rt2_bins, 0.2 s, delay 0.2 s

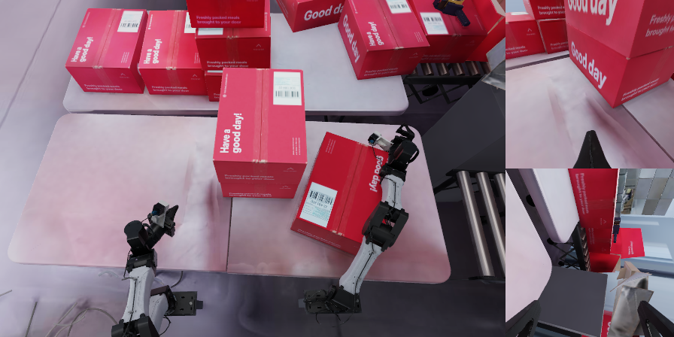R 629 -622 187, 90 -38 -23, 21 -9 97, 94. L 317 272 190, 83 -48 -28, -50 -87 1, 0. Camera -17 0 1248, 42 -1 -91, -1 -100 1

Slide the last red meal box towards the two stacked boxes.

0 126 127 127 129 130 126 1 128 128 128 128 128 128 255
